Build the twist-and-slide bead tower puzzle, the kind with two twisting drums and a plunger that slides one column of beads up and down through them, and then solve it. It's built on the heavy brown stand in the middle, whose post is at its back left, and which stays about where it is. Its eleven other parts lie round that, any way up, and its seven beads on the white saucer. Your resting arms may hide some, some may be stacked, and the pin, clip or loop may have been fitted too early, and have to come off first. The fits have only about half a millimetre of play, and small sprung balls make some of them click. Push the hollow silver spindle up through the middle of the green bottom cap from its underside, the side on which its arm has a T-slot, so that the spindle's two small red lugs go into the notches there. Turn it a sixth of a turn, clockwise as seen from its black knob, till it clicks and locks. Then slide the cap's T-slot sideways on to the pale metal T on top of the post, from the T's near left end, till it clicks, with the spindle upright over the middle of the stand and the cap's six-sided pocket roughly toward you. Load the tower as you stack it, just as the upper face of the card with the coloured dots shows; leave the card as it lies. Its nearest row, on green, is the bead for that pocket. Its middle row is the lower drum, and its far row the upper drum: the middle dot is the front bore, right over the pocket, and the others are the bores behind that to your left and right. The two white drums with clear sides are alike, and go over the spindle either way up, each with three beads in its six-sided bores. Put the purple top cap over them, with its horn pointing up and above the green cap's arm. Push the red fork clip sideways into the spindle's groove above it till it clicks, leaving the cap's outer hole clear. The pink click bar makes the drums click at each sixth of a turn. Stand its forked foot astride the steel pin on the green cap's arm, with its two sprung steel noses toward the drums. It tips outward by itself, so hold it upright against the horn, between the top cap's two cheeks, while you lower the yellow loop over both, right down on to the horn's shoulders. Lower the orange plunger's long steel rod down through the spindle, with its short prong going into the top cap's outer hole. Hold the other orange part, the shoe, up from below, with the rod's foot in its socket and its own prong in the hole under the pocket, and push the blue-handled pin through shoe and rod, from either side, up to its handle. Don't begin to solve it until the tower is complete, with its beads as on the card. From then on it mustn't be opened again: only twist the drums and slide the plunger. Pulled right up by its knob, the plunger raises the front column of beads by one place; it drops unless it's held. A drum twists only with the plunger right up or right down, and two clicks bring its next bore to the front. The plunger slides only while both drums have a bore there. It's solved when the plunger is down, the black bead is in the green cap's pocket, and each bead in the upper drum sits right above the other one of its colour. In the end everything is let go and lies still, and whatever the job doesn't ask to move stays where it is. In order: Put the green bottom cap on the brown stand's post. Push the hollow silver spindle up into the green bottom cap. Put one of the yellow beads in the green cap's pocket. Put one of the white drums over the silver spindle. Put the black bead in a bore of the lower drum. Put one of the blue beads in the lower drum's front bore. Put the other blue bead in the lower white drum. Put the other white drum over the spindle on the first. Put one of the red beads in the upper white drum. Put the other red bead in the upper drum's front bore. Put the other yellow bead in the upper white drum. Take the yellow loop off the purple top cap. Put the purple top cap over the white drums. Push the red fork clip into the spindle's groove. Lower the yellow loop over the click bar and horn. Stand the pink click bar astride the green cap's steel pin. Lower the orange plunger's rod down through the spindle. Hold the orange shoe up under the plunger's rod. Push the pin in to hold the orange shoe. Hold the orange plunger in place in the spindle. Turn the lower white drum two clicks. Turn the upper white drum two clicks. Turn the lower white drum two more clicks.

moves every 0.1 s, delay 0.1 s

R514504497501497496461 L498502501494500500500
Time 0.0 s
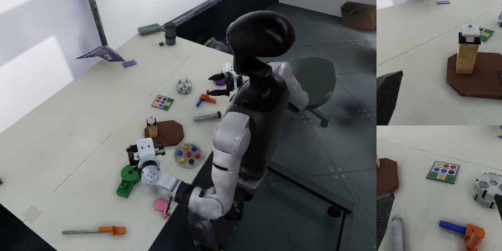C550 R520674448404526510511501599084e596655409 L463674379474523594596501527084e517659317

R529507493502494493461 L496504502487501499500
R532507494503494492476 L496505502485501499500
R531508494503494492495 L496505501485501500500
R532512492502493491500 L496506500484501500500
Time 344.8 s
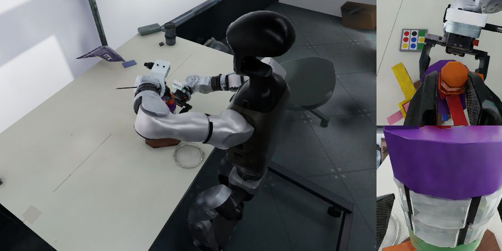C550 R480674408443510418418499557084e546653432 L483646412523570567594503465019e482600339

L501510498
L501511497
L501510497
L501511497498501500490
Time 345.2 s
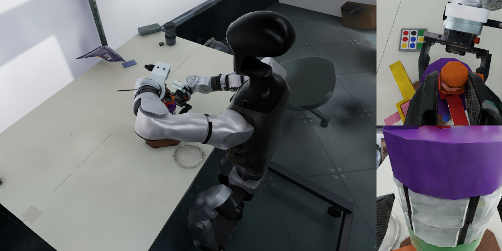C550 R480674408443510419418499557084e546653432 L483649412523570568594503465019e481601339

L501512497
L501511497
L501508497
L501507497
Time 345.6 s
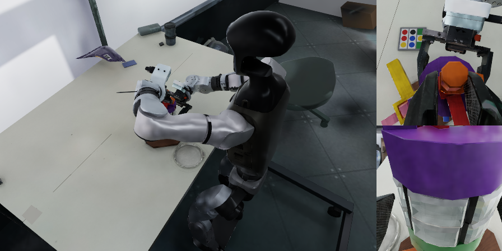C550 R480674408443510419418499557084e546653432 L483650412523570567593504464019e481602339

L501506497
L501506497
L501505497
L501504497
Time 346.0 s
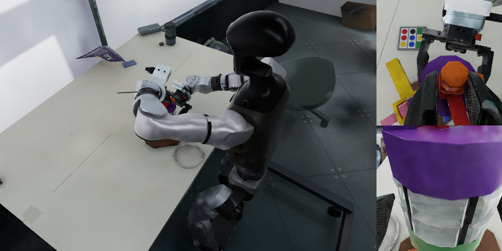C550 R480674408443510419418499557084e546653432 L483651412523570567593504464019e481602339

L501503498
L500503498
L500503498
L500502498
L500502498
L500502498
L500502498
L500502498
L500502499
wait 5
L500500500500500499520
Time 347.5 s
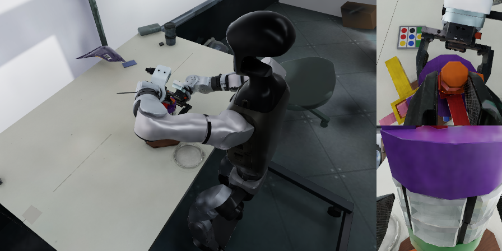C550 R480674408443510419418499557084e546653432 L483652412523571567593504464019e481602339

L500500500500501499520
L500498502502500500514
L498494505504500502500
L499494504503500501500
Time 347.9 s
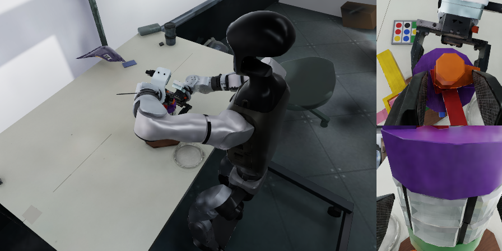C550 R480674408443510419418499557084e546653432 L483653411525572565593501463037e481602339

L499496502
L499497501
L499497501
hold
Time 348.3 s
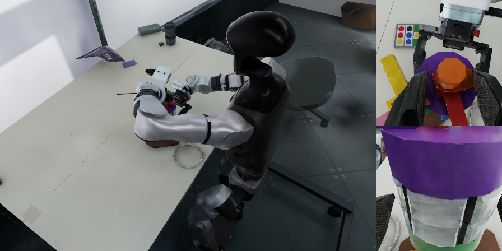C550 R480674408443510419418499557084e546653432 L483652412524571566593502463037e481602339

R506499510 L498492495
R513498519 L496485490
R517496525 L496481485
R516496523 L498483484
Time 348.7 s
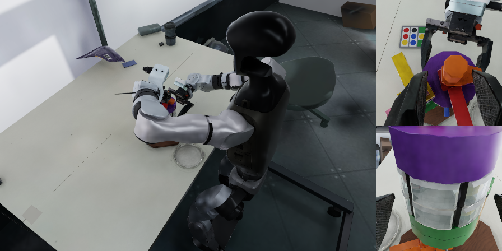C550 R481674411443511419418499558084e547653433 L482649410523570568593503465037e481601337

R513497519 L499486486
R508499512 L501493491
R507499511 L501495493
R507499511 L500495493
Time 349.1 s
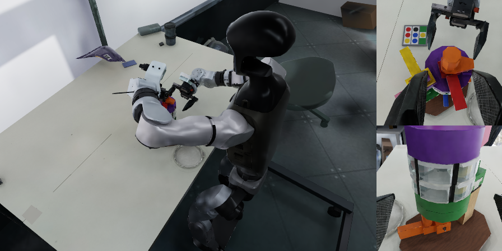C550 R486673418443510419418499558084e549652435 L480643406523570567593503464037e483599333

R508499511 L499494493
R507499510 L500495494
R506499509 L499495494
R506500509 L499495494
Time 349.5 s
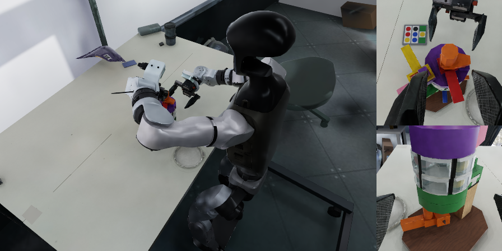C550 R488672421443510419418499558084e550651436 L480640404524570567593503464037e484598331

R506499509 L499496494
R505499508 L499497495
R503499505 L500499497
R501500503
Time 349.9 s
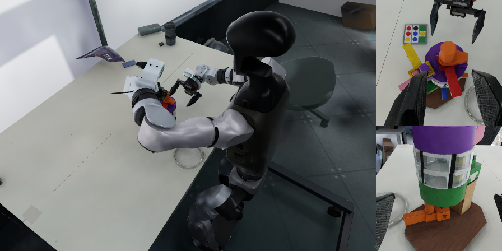C550 R490672423443510419418499558084e550651436 L479638402524570567593503464037e485598330

R501499502
R500499502
R500499502
hold
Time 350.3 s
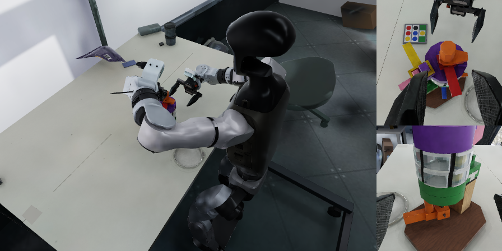C550 R490672423442510419418499558084e550651436 L479638402524570567593503464037e485597329

hold
hold
hold
hold
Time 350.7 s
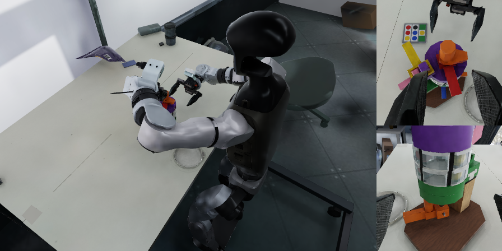C550 R490672424442510419418499558084e550651436 L479639402524570567593502464037e485597329

hold
hold
hold
hold
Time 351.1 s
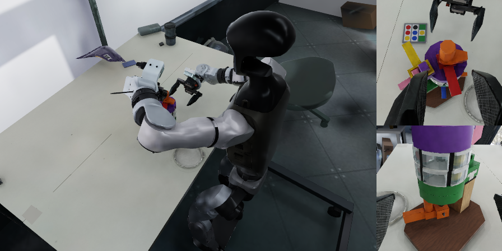C550 R490672424442510419418499558084e550650436 L479639402524571567593502464037e485597329

hold
hold
hold
hold
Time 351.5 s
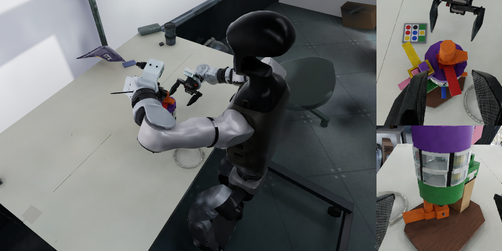C550 R490672424442510419418499558084e550650436 L479639402524571567593502464037e485597329

hold
hold
hold
hold
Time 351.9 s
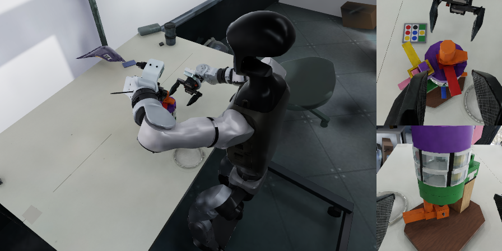C550 R490672424442510419418499558084e550650436 L479639402524571567593502464037e485597329

done
